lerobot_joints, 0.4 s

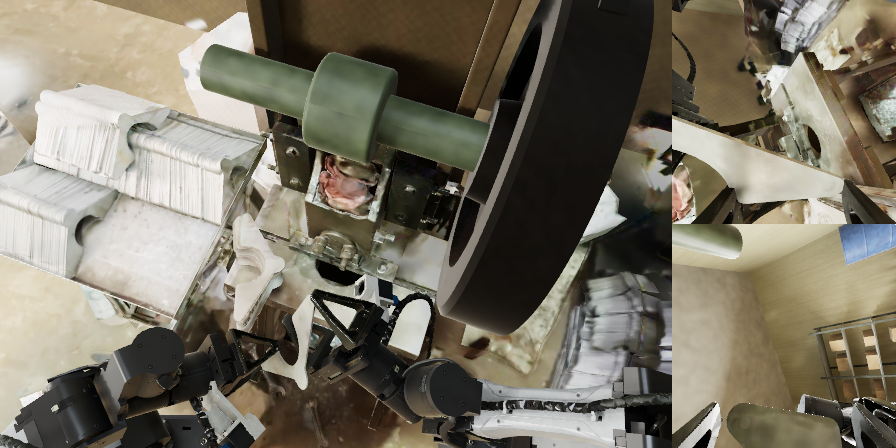R joints 78 76 26 71 21 101, 136 45 305, 53 78 34, -9 45 -89, 87. L joints -55 26 32 -38 10 94, 103 110 189, 33 -79 -52, -24 46 -85, 66. Camera -35 10 895, 45 -1 -90, 0 -100 1
{"right_j1.pos": 78.1, "right_j2.pos": 75.7, "right_j3.pos": 26.1, "right_j4.pos": 70.7, "right_j5.pos": 20.6, "right_j6.pos": 101.2, "right_grip.pos": 93, "left_j1.pos": -55.2, "left_j2.pos": 25.9, "left_j3.pos": 32.3, "left_j4.pos": -38.2, "left_j5.pos": 9.9, "left_j6.pos": 93.7, "left_grip.pos": 71}

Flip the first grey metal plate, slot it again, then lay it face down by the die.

{"right_j1.pos": 78.3, "right_j2.pos": 76.0, "right_j3.pos": 25.9, "right_j4.pos": 71.8, "right_j5.pos": 21.2, "right_j6.pos": 100.7, "right_grip.pos": 64, "left_j1.pos": -55.1, "left_j2.pos": 25.9, "left_j3.pos": 32.4, "left_j4.pos": -38.1, "left_j5.pos": 10.0, "left_j6.pos": 93.7, "left_grip.pos": 59}
